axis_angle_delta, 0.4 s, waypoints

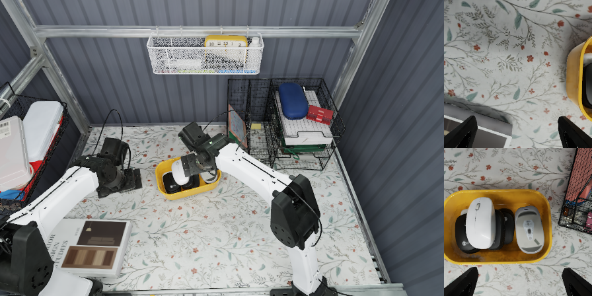R 393 -5 175, 48 11 -87, 26 -97 2, 88. L 335 264 135, 35 10 -93, 27 -96 0, 88. Camera -118 -50 886, 63 -2 -77, -2 -100 1

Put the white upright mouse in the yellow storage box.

right position: -0.3 -0.3 0.6; rotation: 0.68 -0.62 0.39 0.7; gripper: 8.9
left position: 0.0 0.0 0.0; gripper: 8.9
